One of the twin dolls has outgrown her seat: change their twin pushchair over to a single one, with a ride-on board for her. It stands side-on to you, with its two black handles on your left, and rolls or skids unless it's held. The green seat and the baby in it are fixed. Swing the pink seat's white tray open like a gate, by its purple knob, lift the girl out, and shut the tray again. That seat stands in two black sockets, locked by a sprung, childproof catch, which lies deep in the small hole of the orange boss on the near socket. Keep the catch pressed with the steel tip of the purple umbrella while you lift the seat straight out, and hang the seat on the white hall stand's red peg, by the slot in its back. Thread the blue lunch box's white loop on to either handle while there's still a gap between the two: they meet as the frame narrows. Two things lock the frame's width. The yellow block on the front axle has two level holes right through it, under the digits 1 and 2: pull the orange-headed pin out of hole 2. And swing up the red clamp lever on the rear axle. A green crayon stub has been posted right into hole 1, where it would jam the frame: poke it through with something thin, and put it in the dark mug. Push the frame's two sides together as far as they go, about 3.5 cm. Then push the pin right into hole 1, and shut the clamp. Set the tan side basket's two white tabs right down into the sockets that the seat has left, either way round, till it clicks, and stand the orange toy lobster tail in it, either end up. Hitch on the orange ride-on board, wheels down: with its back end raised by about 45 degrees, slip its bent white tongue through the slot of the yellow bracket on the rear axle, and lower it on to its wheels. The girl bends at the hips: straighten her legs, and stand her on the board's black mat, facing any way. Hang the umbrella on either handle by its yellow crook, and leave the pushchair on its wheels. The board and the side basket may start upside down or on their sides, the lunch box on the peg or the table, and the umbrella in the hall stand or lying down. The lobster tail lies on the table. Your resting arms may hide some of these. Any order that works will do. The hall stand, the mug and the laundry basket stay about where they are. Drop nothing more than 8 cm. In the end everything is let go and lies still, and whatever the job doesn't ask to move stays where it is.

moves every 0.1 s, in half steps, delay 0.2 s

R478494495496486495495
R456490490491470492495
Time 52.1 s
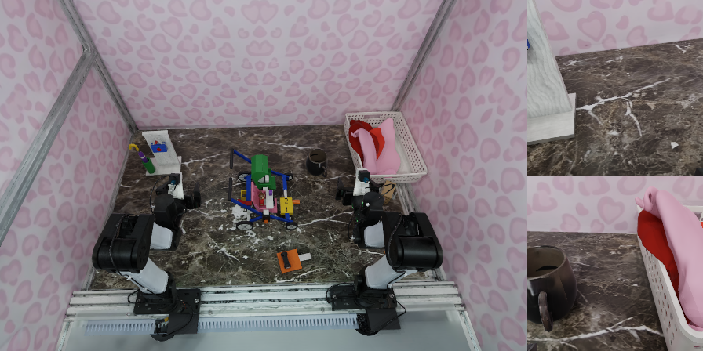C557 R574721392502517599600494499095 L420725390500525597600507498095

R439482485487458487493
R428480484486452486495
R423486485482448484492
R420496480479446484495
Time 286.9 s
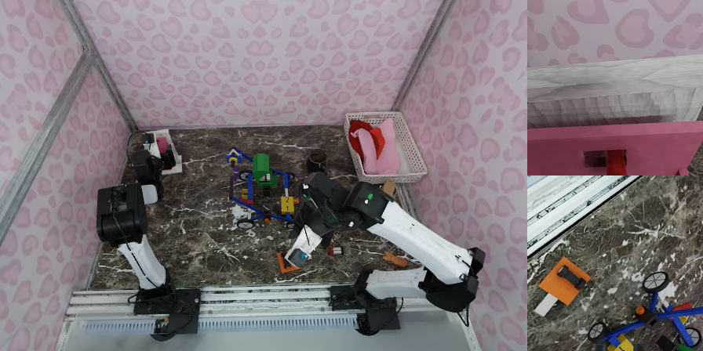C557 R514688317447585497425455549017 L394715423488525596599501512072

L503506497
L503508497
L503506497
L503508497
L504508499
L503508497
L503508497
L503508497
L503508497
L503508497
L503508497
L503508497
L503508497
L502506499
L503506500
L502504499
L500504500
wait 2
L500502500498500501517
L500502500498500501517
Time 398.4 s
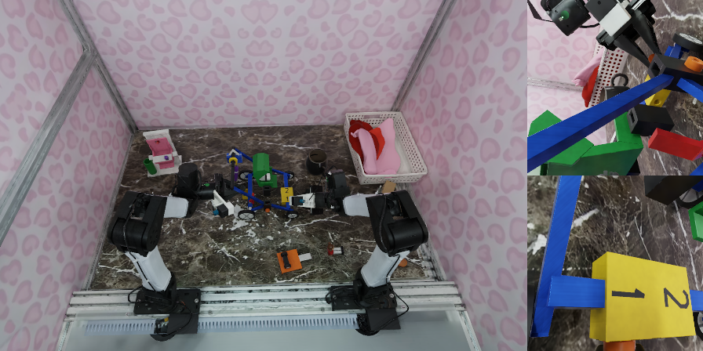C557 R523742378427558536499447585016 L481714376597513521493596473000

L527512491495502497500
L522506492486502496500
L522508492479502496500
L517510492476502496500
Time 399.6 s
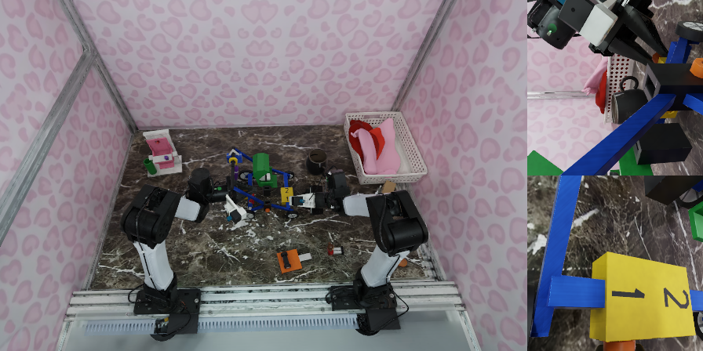C557 R523742378427558536499447585016 L491716376597510523492599490000

L504506489471504495500
L504506489471504495500
L504508489471504495500
L504506489471504495500
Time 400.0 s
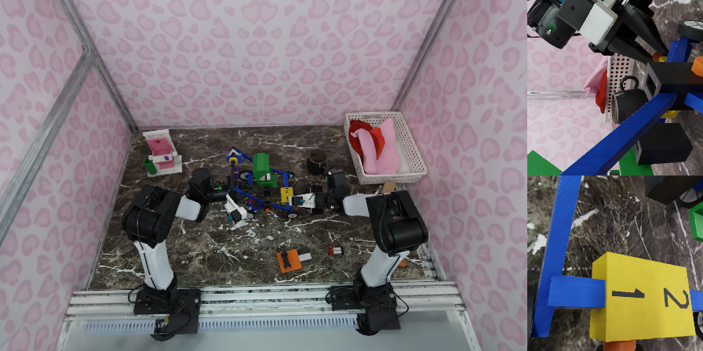C557 R523742378427558536499447585016 L491716376597510523492599490000

L504508489471504495500
L504508489471504495500
L504508489471504495500
L504508489469504497500
L503508487469504497500
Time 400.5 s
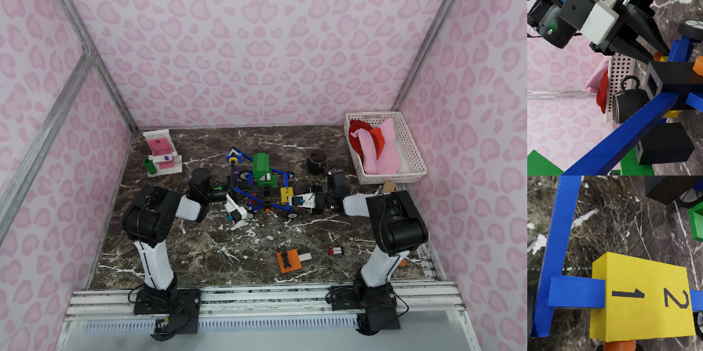C557 R523742378427558536499447585016 L491716376597510523492599490000

L503508487469504497500
L503508487469504497500
L503508487469504497500
L503508487469504497500
L504508489472504497500
L504506489478504498500
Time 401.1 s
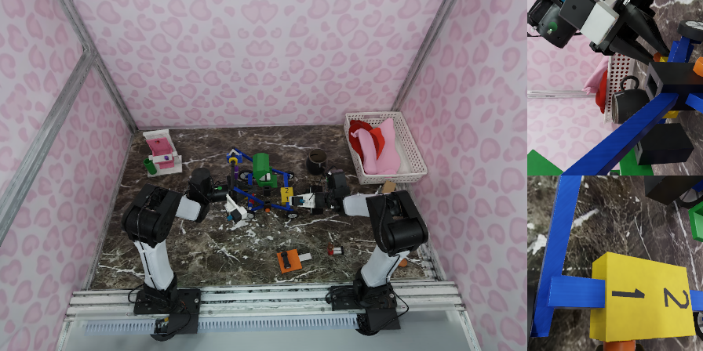C557 R523742378427558536499447585016 L491717376597510523493599487000

L504502492483504498500
L502500493486504498500
L502500493487502497500
L502498493489502496500
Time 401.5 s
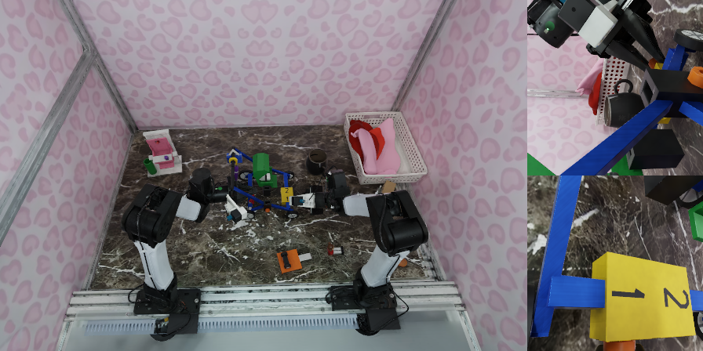C557 R523742378427558536499447585016 L491718376597511521492598483000

L503498495490502498500
L501498494490502498500
L502498496490502498500
L502510493492502496500
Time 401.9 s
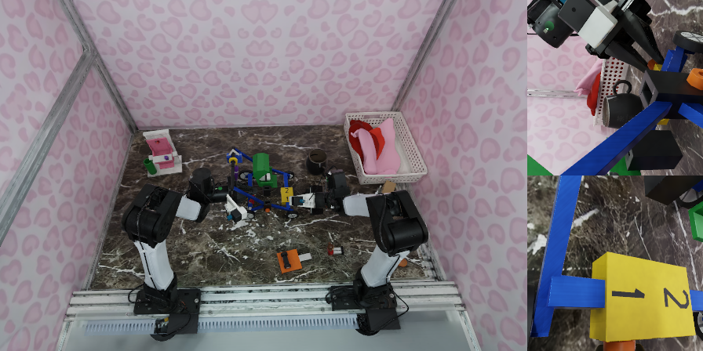C557 R523742378427558536499447585016 L491718376597512521492598481000

L502524490492502496500
L501534489492502496500
L499538486490502498500
L490526485493502498500
L483528485487502500500
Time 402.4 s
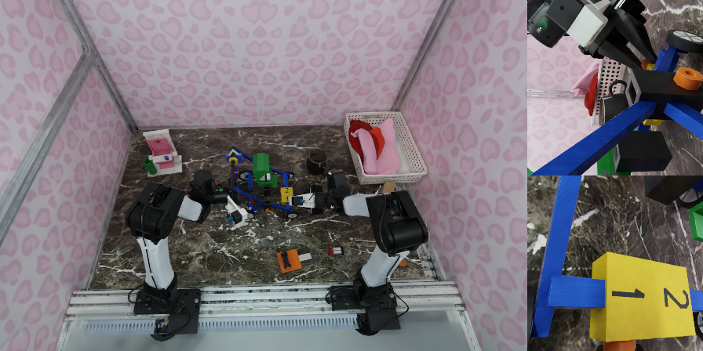C557 R523742378427558536499447585016 L491720376597511521493598482000

L477530485484502500500
L475530484483502501500
L472532484483502501500
L472532484483502501500
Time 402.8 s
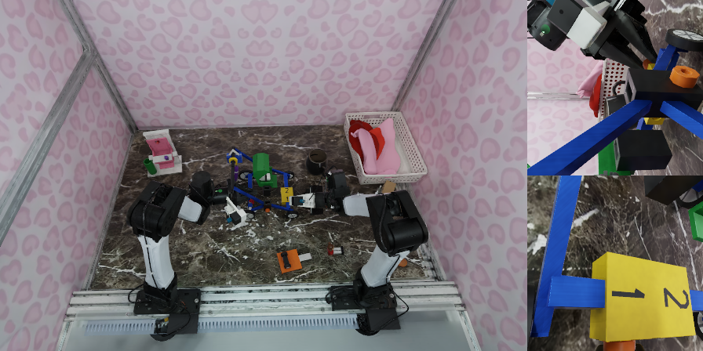C557 R523742378427558536499447585016 L490720375597509520494599486000

L472534484481502502500
L472536484481502502500
L473538483481500502500
L475536482481500502500
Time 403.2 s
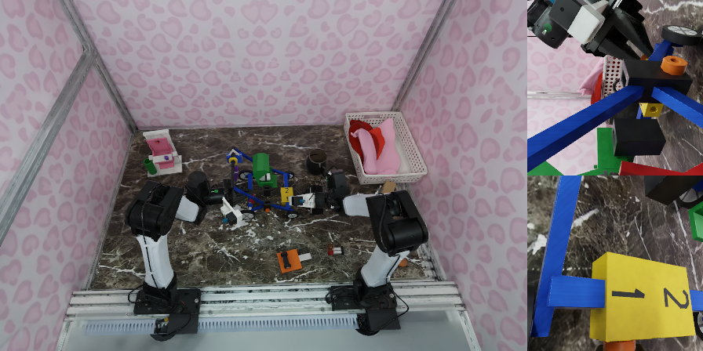C557 R523742378427558536499447585016 L487721375598508520494599487000

L476530486484502500500
L477524488487502500500
L477526488487502500500
L479524486489502499500
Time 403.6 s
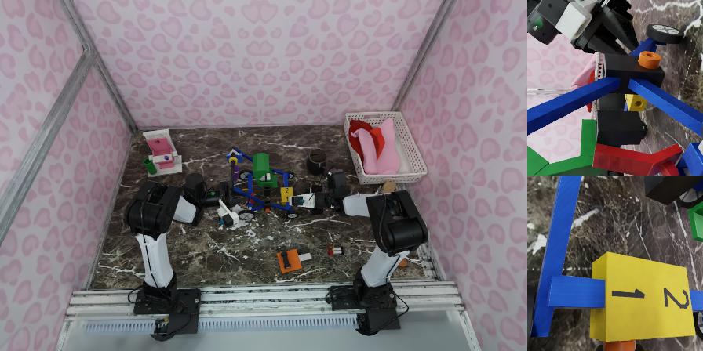C557 R523742378427558536499447585016 L484724375597510521493598483000

L479528486487502500500
L482528487487502500500
L486522488489502499500
L489522486489502499500
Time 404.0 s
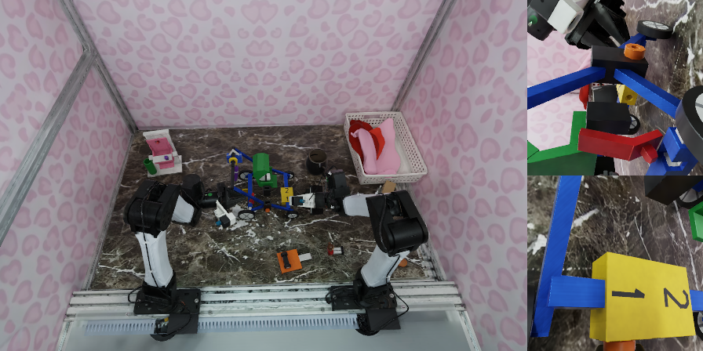C557 R523742378427558536499447585016 L481727375597511521493598483000

L490524488489502499500
L490522488490502498500
L490520490490502498500
L491516489490502498500
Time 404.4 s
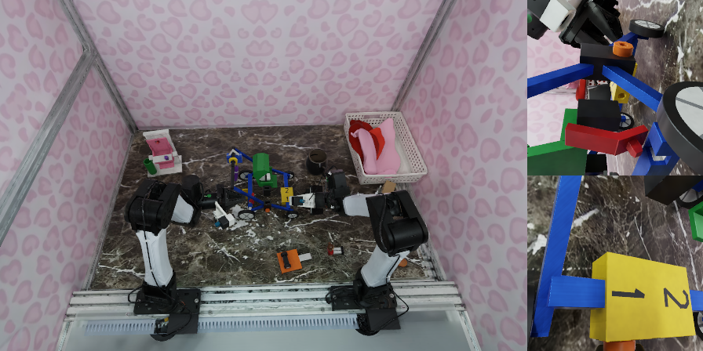C557 R523742378427558536499447585016 L480729375597511520492598482000

L491510489492502496500
L494508489493502498500
L494508489493502498500
L492506491490502498500
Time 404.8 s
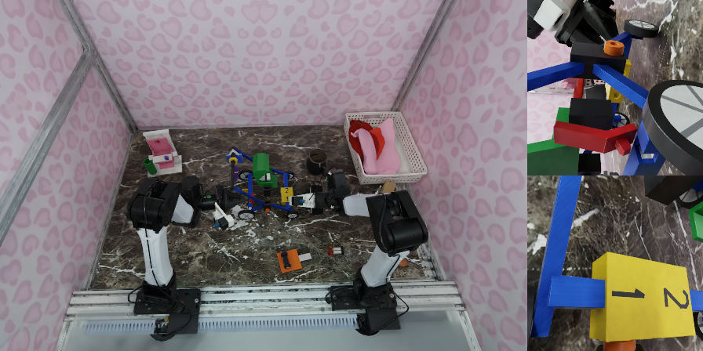C557 R523742378427558536499447585016 L480730375597511520493598482000

L494506489490502498500
L492508491490500498500
L492508491490500498500
L492508491490500498500
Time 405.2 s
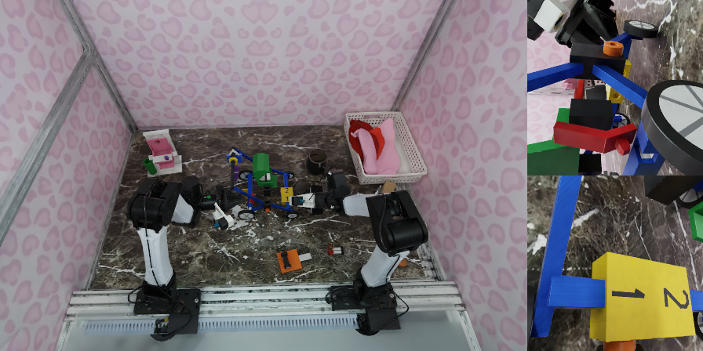C557 R523742378427558536499447585016 L480730375597511520493598482000

L494508489489500499500
L494508489489500499500
L494508489489500499500
L494508489489500499500
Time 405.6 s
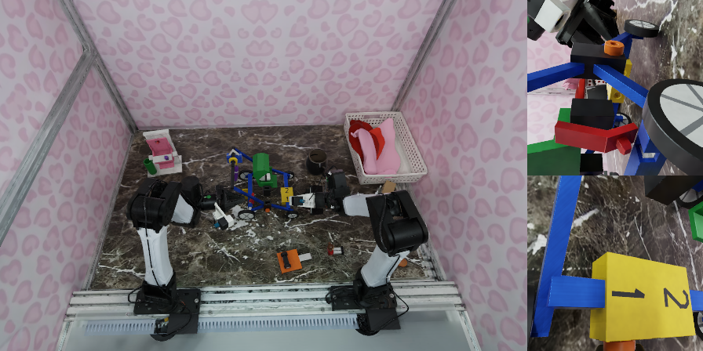C557 R523742378427558536499447585016 L480730375597511520493598483000

L494508489489500499500
L494508489489500499500
L494508492489500499500
L496504495492500499500
L497502497493502498500
L499502496
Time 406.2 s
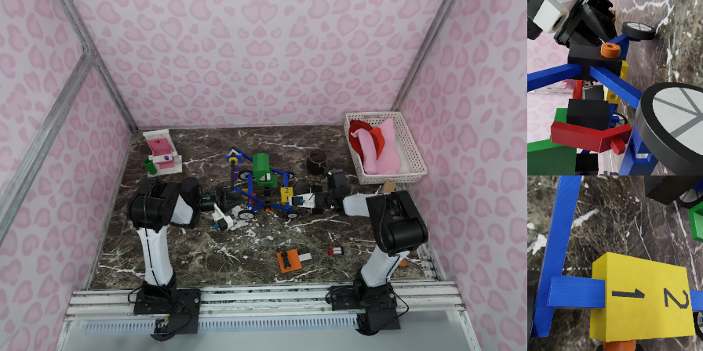C557 R523742378427558536499447585016 L479731374597511520493598481000

hold
hold
hold
hold
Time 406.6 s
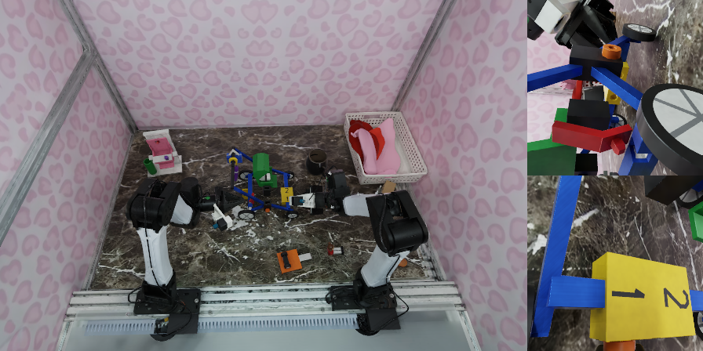C557 R523742378427558536499447585016 L479731374598511519493598480000

hold
hold
hold
hold
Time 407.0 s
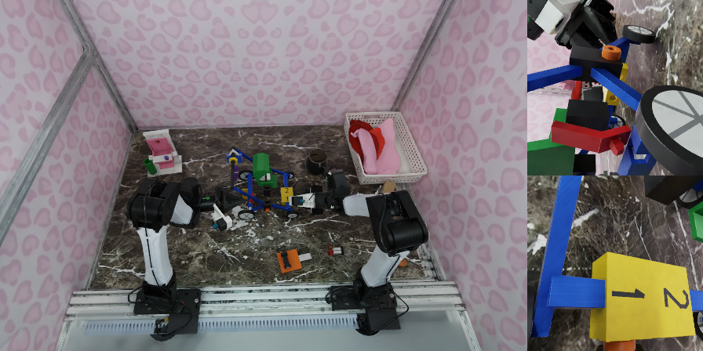C557 R523742378427558536499447585016 L479731373598511519493597478000

hold
L498486501
L497472503
L487460503
L478446502
L474450500
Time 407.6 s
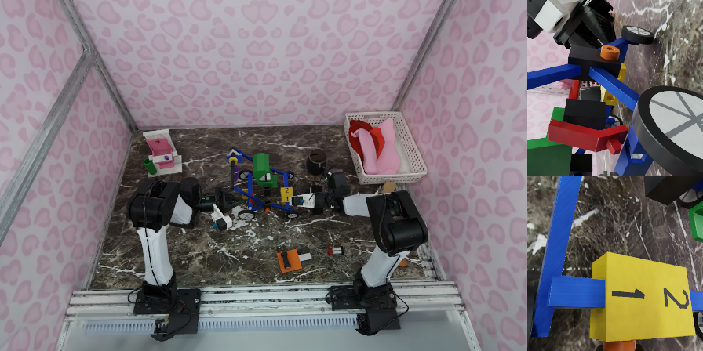C557 R523742378427558536499447585016 L478731373598511519493597476000

L475462497
L481474495
L485478494
L488476494507502502500
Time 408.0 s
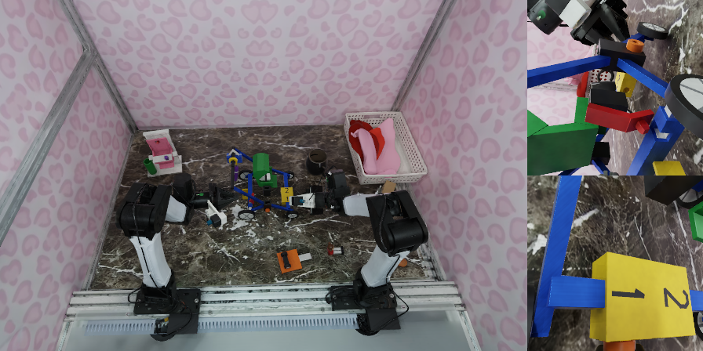C557 R523742378427558536499447585016 L474725374597511520494597476000

L489474496508502501500
L487474497508502501500
L490476498508502501500
L492478499508502501500
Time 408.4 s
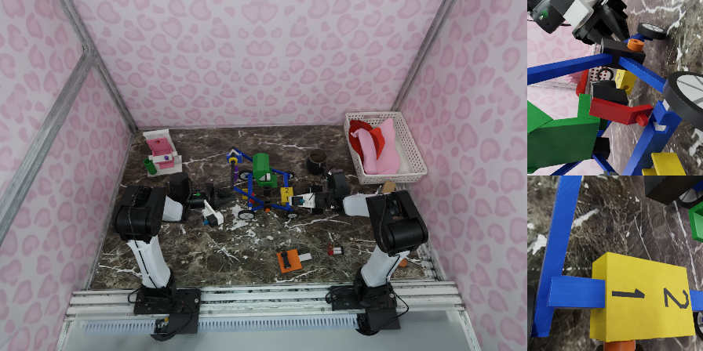C557 R523742378427558536499447585016 L472724373597511520494597475000

L497478500508502501500
L498478501508502501500
L501478502508502501500
L501476502510502500500
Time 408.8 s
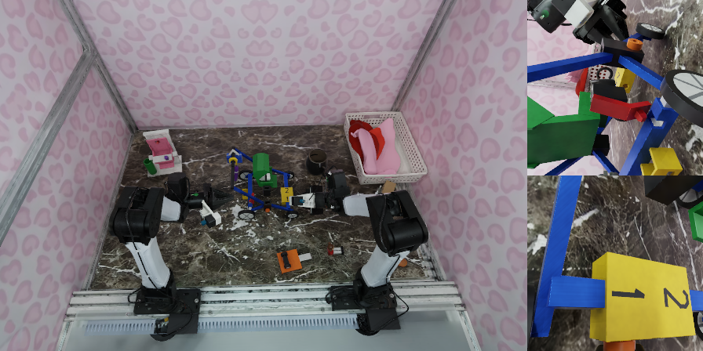C557 R523742378427558536499447585016 L470724373597512520493596474000

L501476504510502500500
L501476504510502500500
L501476504510502500500
L501476504510502500500
L501476504510502500500
L501476504510502500500
L501478504510502500500
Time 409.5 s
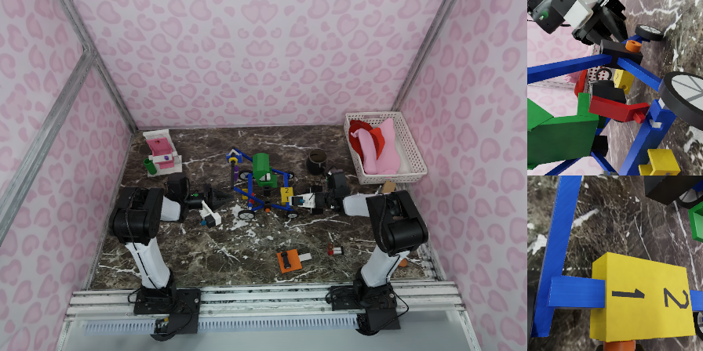C557 R523742378427558536499447585016 L470724372597512519493596474000

L500486503507502499500
hold
hold
hold
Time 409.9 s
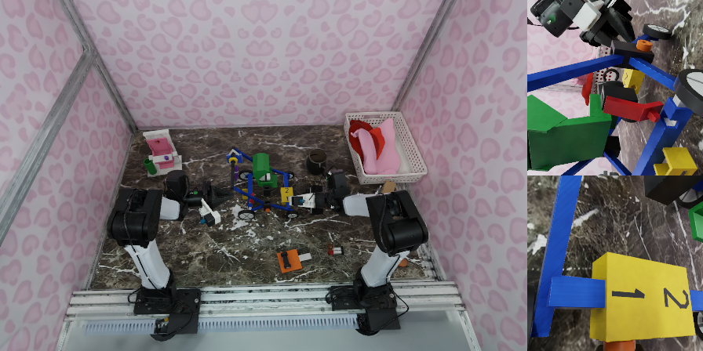C557 R523742378427558536499447585016 L470721373598511519493597478000

hold
L518496506511492507500
L535490508522486511500
L548486512531478516500
L557486513533474519500
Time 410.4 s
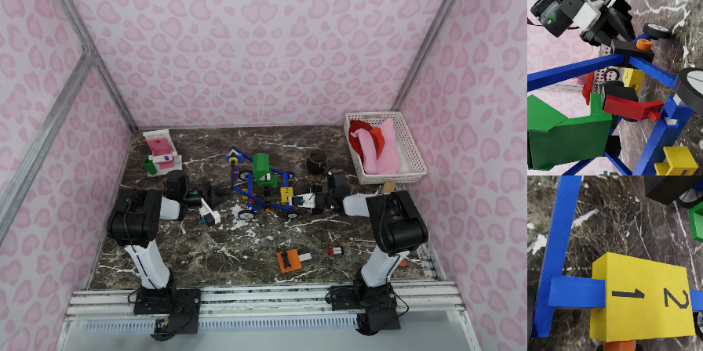C557 R523742378427558536499447585016 L471721373597511520493598480000

L548488521532470518500
L541490526531470516500
L532498523523474512500
L528502521518478509500
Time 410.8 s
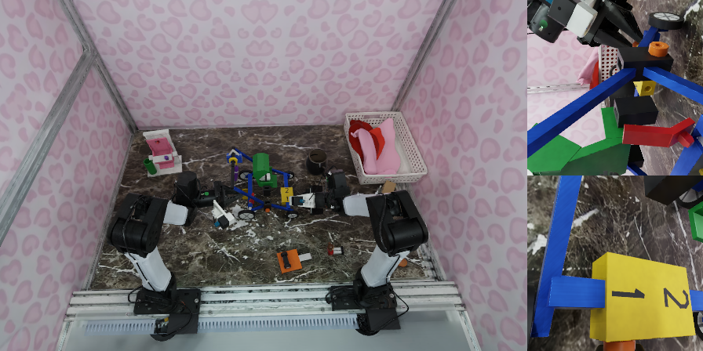C557 R523742378427558536499447585016 L482718373594515529485599497000

L521504516512482506500
L520504512509486505500
L520504509505490503500
L519506508504492502500
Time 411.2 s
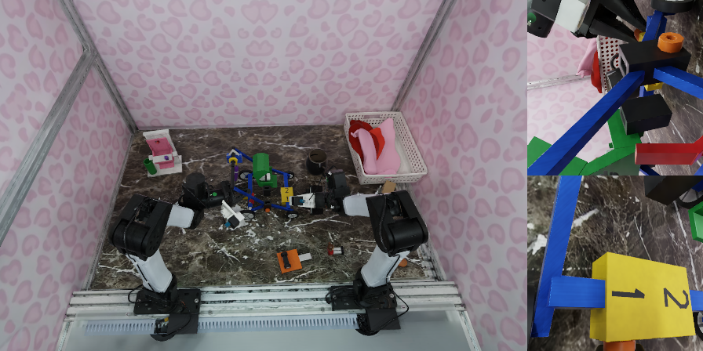C557 R523742378427558536499447585016 L487718375592517536481598502000

L515506509503492500500
L513504510503492500500
L516506510503492500500
L518508509500494500500
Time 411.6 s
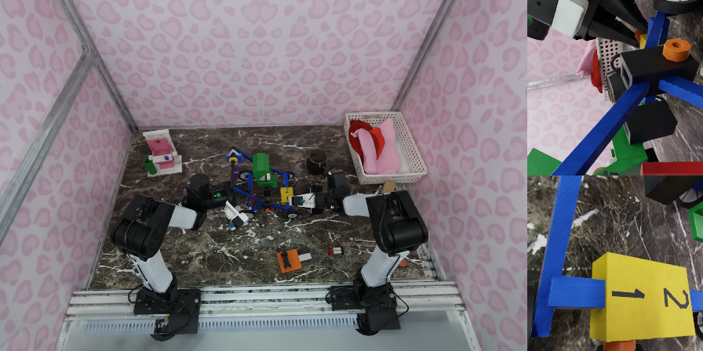C557 R523742378427558536499447585016 L489718374591517537480598503000

L516508510
L512506511499494498500
L509506511499494498500
L508504509500494500500
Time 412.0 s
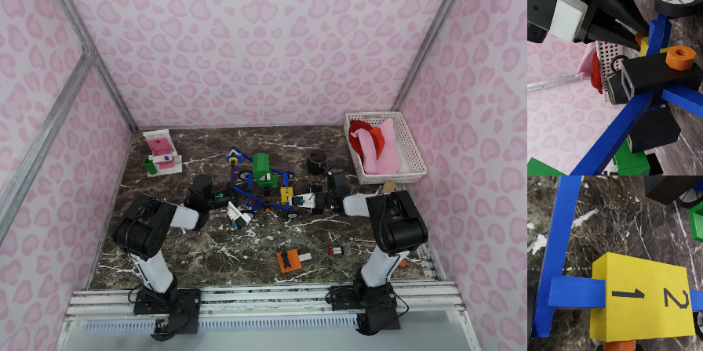C557 R523742378427558536499447585016 L491718374591518537480598504000

L508504509
L506504511
L505506509
L506506508
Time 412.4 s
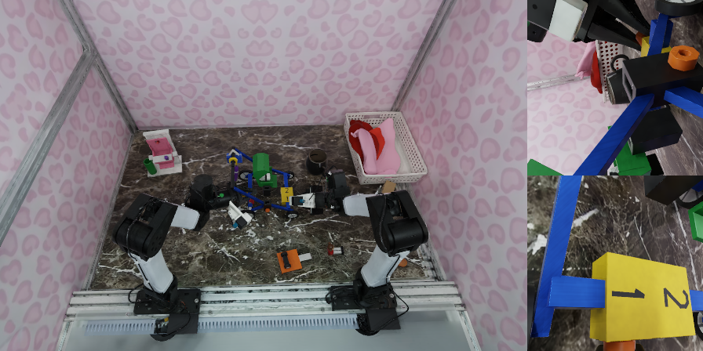C557 R523742378427558536499447585016 L491718374591518537480598503000

L506506508
L506504508
L506504508
L506506508
L506506508
L506504508
L506504508
L506506508
L506506508
L506506508
L506504508
L506504508
L505504506
L505502506
L505502506
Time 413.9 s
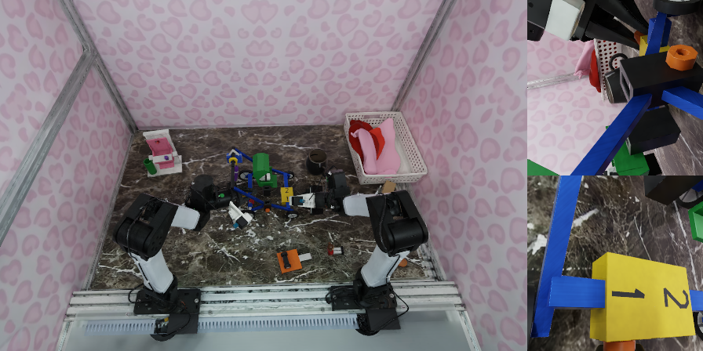C557 R523742378427558536499447585016 L491718375591518538479598503000

L505502506
L505500506
L505500506
L505500506
L505500506
L504506505
L504512505
L504514502
L501516502
L503516500
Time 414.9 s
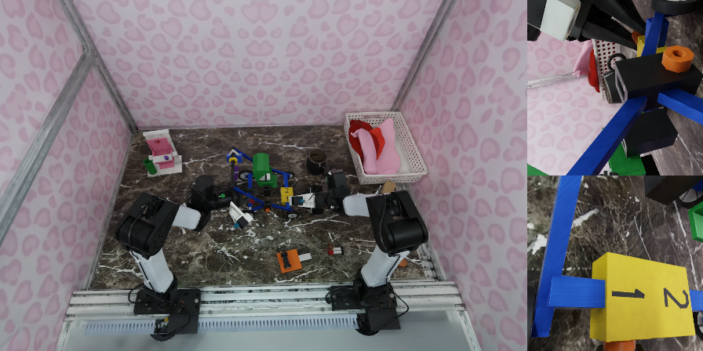C557 R523742378427558536499447585016 L492720375591518538479598503000

L502520499
L500520497
L499520496
L498522494
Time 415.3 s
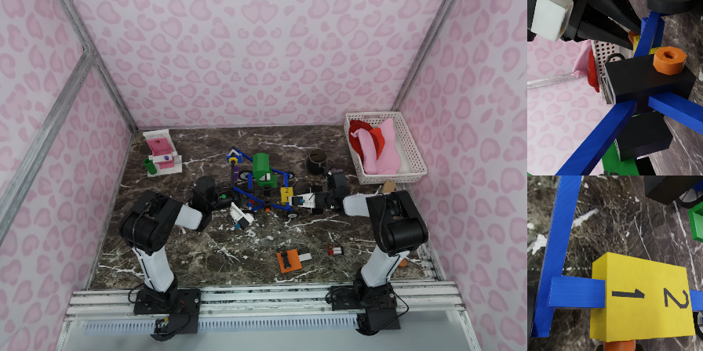C557 R523742378427558536499447585016 L492721376591517539480598505000

L497526493
L497526493493498501500
L495528491491498502500
L495528491491498502500
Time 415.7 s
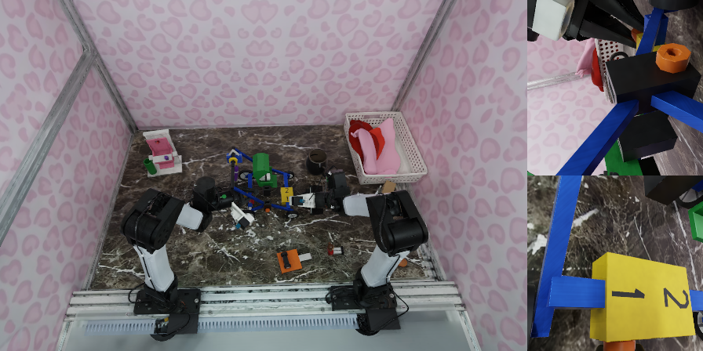C557 R523742378427558536499447585016 L493721376591515539481598507000

L495528491491498502500
L491530489491498502500
L488530489490498503500
L484532487490498503500
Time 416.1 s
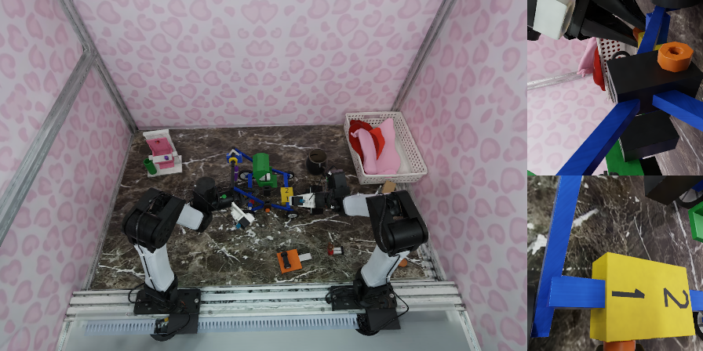C557 R523742378427558536499447585016 L493720376591514539482598507000

L483532485490500503500
L480534485488500504500
L479534486488500504500
L477534488488498504500
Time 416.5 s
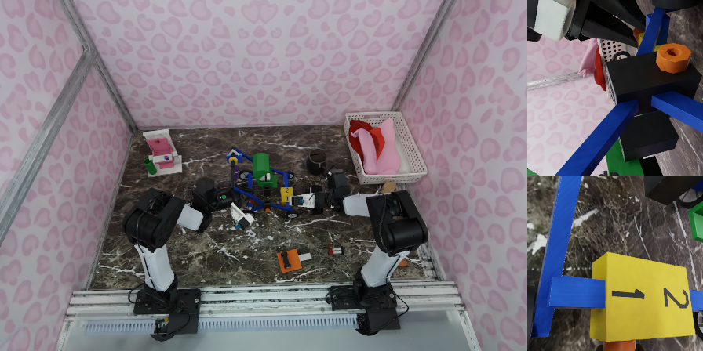C557 R523742378427558536499447585016 L492721376591514539482598508000

L477534488488498504500
L477534488489498506500
L477534488489498506500
L477536488489498506500
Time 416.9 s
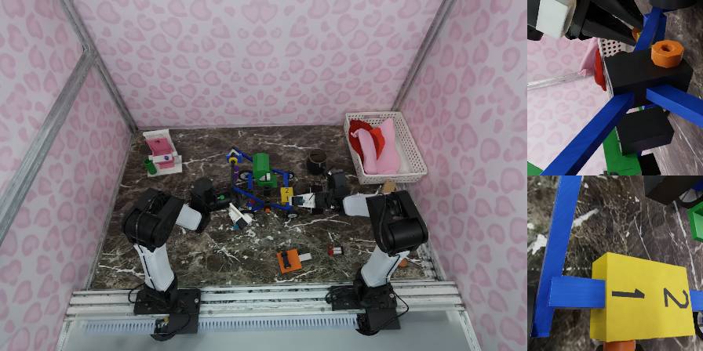C557 R523742378427558536499447585016 L491721375591513538483598508000

L477536488489498506500
L477536488489498506500
L477536488489496506500
L480536488487496506500
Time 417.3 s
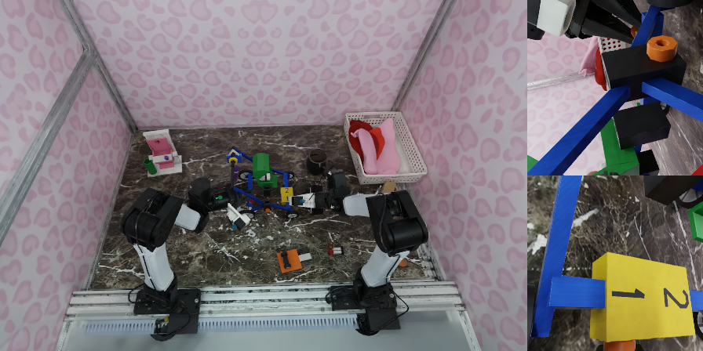C557 R523742378427558536499447585016 L489721375592513538483598508000

L483536488487496506500
L484536490487496506500
L486536488487496506500
L486536488487496506500
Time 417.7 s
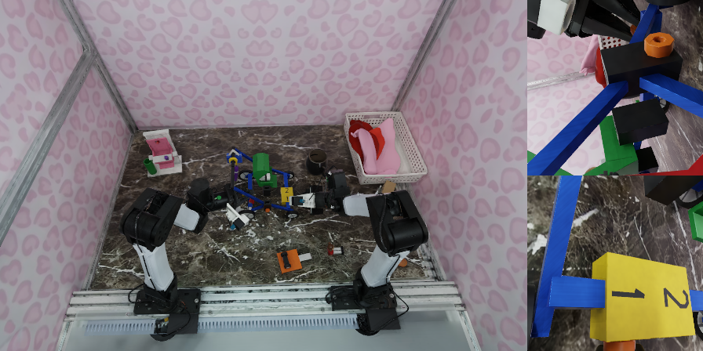C557 R523742378427558536499447585016 L489721375592513538483598509000

L486536488487496506500
L486536488487496506500
L486536488487496506500
L487534490487498506500
L492532491487498506500
L495530491487500506500
L495530491487500506500
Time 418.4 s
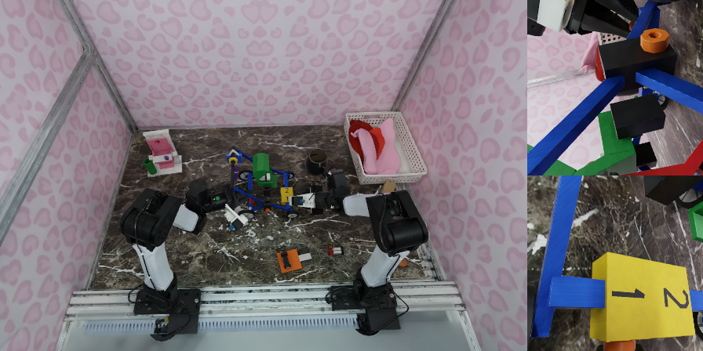C557 R523742378427558536499447585016 L487721375591512539483598509000

L495530491487500506500
L497536490485498510500
L498542491483498514500
L495544491481498515500
L495548491481500515500
L495548491480500513500
